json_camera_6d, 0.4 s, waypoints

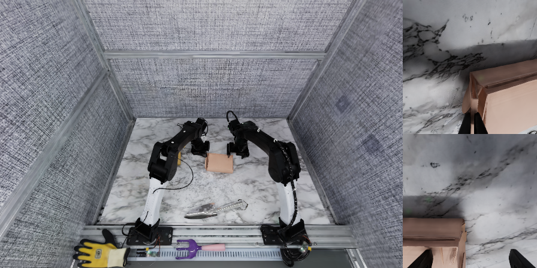R 198 130 970, -4 64 76, 99 10 -3, 75. L 23 125 973, 36 65 67, 93 -15 -35, 4. Camera 881, 0 -64 -77
{"right": {"position": [0.198, 0.130, 0.970], "rotation": [0.097, -0.759, 0.644, 0.995, 0.099, -0.034], "gripper": 0.075}, "left": {"position": [0.023, 0.125, 0.973], "rotation": [0.121, -0.747, 0.653, 0.926, -0.152, -0.345], "gripper": 0.004}}

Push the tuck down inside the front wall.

{"right": {"position": [0.198, 0.134, 0.974], "rotation": [0.097, -0.760, 0.643, 0.995, 0.090, -0.043], "gripper": 0.075}, "left": {"position": [0.024, 0.125, 0.973], "rotation": [0.110, -0.752, 0.650, 0.927, -0.159, -0.341], "gripper": 0.000}}
